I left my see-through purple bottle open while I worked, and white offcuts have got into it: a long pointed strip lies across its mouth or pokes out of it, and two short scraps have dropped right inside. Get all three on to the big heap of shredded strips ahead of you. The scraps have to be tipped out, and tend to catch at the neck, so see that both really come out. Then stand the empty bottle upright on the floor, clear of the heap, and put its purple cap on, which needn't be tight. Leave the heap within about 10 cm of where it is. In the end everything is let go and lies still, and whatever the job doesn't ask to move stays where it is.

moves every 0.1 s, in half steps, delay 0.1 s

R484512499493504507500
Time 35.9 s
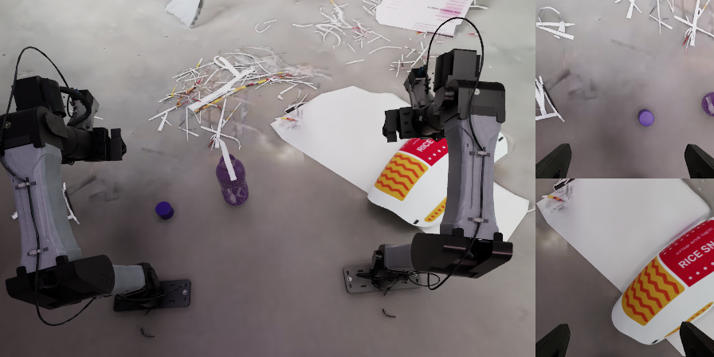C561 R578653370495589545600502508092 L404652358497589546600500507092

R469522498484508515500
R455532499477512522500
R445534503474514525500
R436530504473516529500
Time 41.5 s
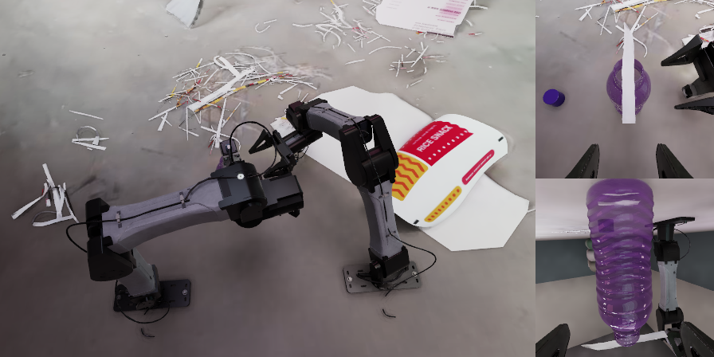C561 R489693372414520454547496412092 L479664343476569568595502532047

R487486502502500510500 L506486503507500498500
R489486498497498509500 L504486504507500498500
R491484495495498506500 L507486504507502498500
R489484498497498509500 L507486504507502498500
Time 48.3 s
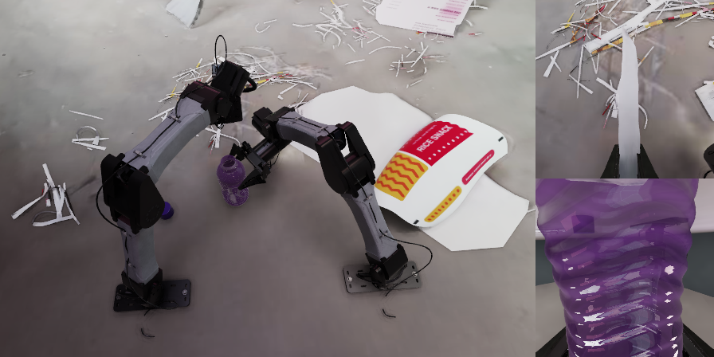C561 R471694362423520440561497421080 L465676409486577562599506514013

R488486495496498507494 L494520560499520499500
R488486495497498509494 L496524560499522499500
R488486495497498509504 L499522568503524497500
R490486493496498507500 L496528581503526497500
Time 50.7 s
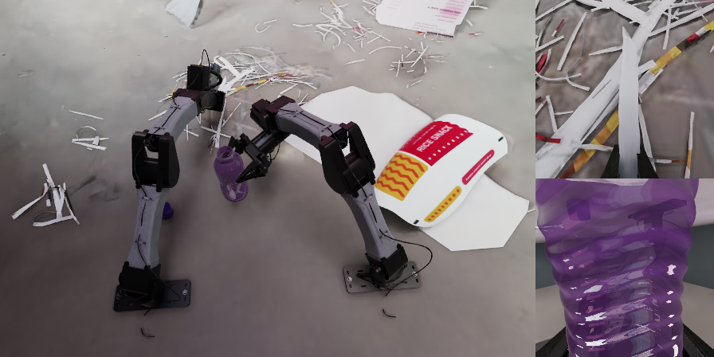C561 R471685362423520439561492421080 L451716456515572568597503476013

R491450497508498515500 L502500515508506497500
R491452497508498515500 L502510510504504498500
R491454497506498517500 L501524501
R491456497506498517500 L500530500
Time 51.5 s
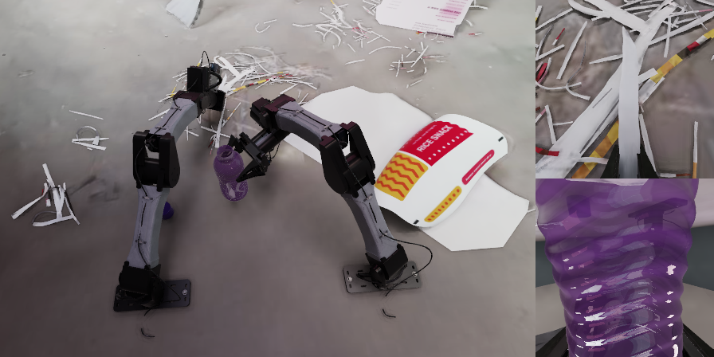C561 R471684363423520439561494421080 L452716458516569571597503475013

R496456493500498511500 L500524500
R497456492500498511500 L500524500
R494456495503498514500 L500524500
R491458497506498517500 L500522500
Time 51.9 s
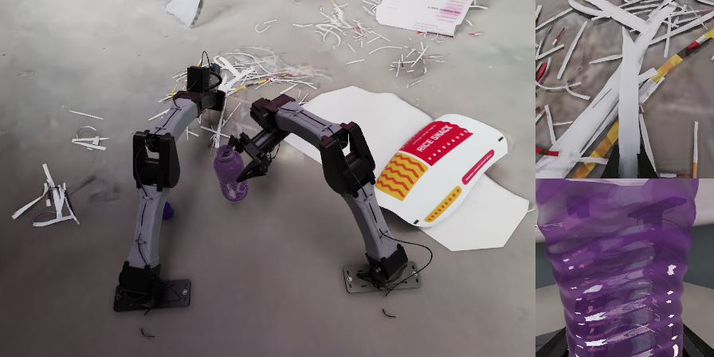C561 R471684362423520439561492421080 L452716458516569571597503475013

R491458497506500514500 L499520499
R491458497505500515500 L499512499
R493458496502498513500 L497504500
R497458492500498511500
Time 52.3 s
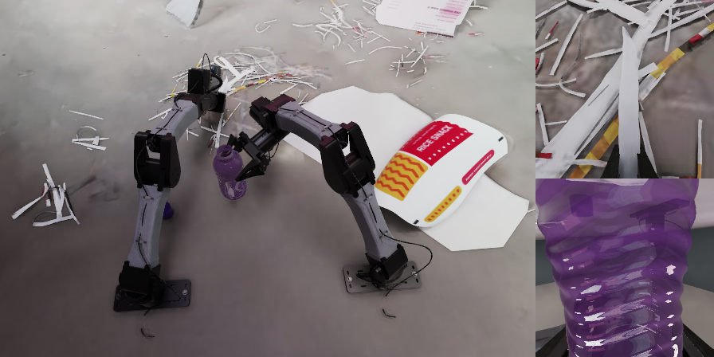C561 R471684363423520439561494421080 L452718458516570570597503475013

R494456495503498514500
R491460497506498517500
R491460497505500515500
R490460499505500515500
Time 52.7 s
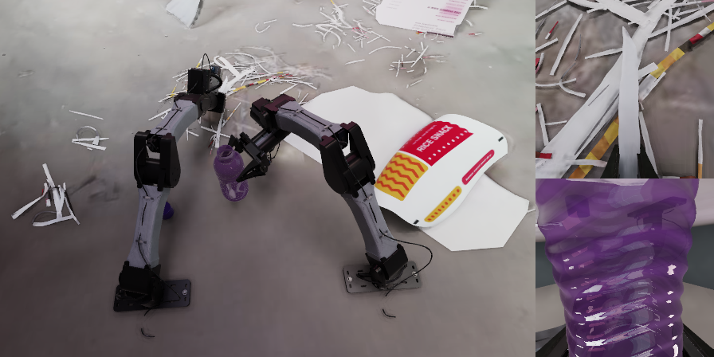C561 R471684362423520439561494421080 L452718458516570570597503474013

R493460496502500513500
R497458492499498510500
R497458492500498511500
R494458495503498514500
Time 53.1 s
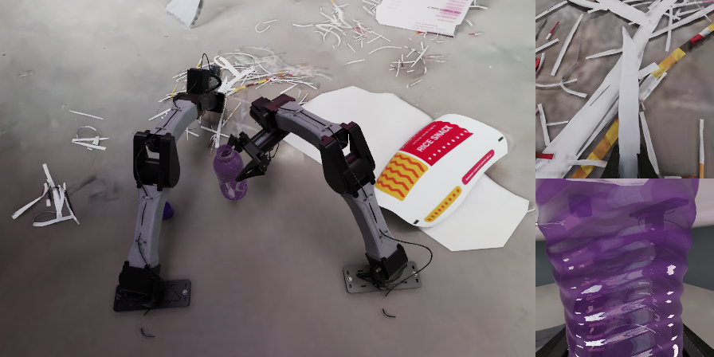C561 R471684363423520439561493421080 L452718458517570570597503474013

R491458497506498517500
R491460497505500515500
R491458497505500515500
R494458495502500513500
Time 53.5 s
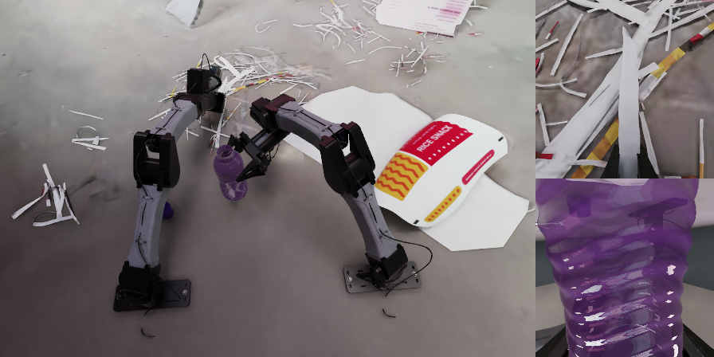C561 R471684363423520439561495421080 L452719458517570570597503474013

R497458492499498510500
R497458492500498511500
R494456495503498514500
R491458497508498515500
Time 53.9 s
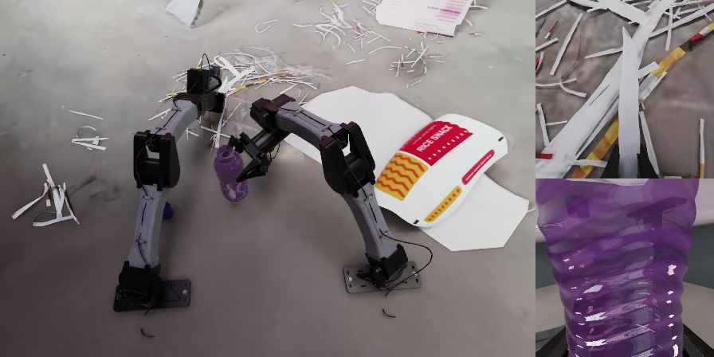C561 R471684362423520439561492421080 L452719458517570570597503474013

R491458497508500515500
R489462517520502513500 L500500500500500500527
R491466533531504510500 L501500499500500500527
R493470548543506507500 L503500500500500500515
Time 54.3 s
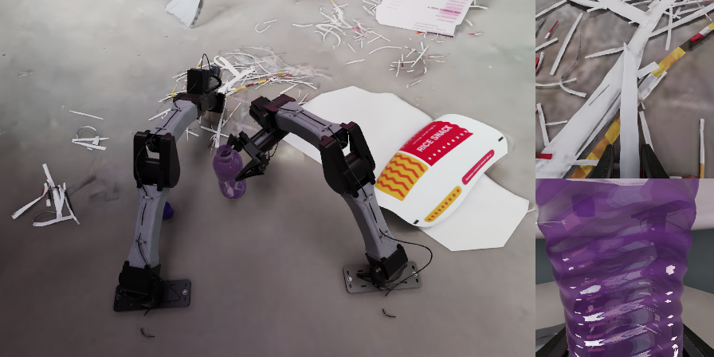C561 R470685364423522440561498421080 L452719458517570570597503474039

R491468563551508507500
R491470571553510505500 L502466504506500500500
R496476575551512504500 L502436507510500498500
R496478562541510503500 L502424507513500498500
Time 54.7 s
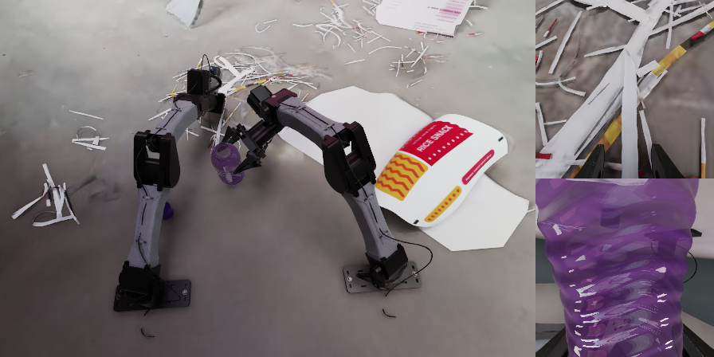C561 R468686373421535450558519421080 L452719458517570570597503474039

R498482558538510503500 L503396508517500497500
R495482561538510503500 L503366508523500496500
R495482567540510504500 L502338510527500495500
R498478552528508505500 L503344508527500495505
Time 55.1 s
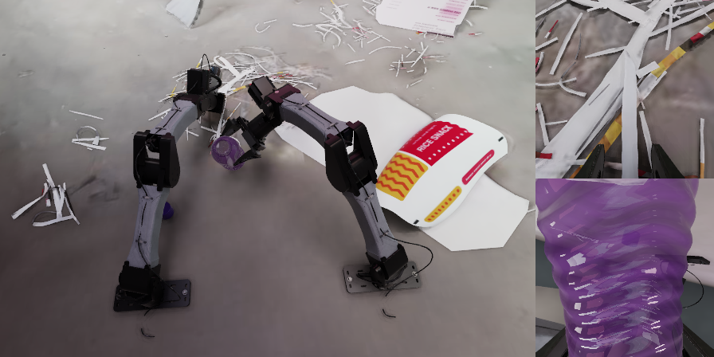C561 R468687380420543459556530423080 L452718458517569570597503474039

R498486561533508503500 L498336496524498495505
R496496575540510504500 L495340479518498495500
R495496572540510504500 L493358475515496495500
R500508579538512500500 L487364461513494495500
